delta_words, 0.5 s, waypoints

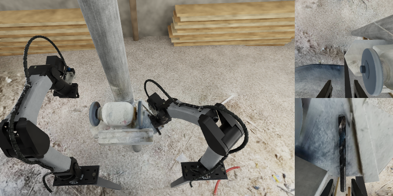R 40 821 348, -18 98 10, 88 11 46, 26. L -381 660 431, 1 97 22, 100 0 -3, 33. Camera 2079, -1 85 53, 100 2 0

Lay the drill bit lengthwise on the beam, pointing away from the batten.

R left 3 down 19 away 2 tipaway 0 close 1 L open 1
